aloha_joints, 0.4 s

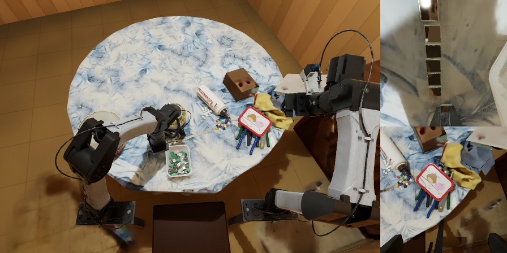R joints -12 77 98 -85 -7 -12, 272 -346 303, 46 3 -89, 3 -100 -2, 92. L joints -37 108 68 -53 0 33, 250 122 13, -4 4 -100, -94 -34 3, 9. Camera -88 17 867, 46 -3 -89, -2 -100 2
[-0.647, 1.885, 1.182, -0.929, -0.004, 0.575, 0.10, -0.213, 1.338, 1.712, -1.478, -0.123, -0.201, 1.00]

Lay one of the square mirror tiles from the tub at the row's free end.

[-0.634, 1.873, 1.206, -0.926, -0.001, 0.591, 0.06, -0.213, 1.338, 1.712, -1.478, -0.123, -0.201, 1.00]
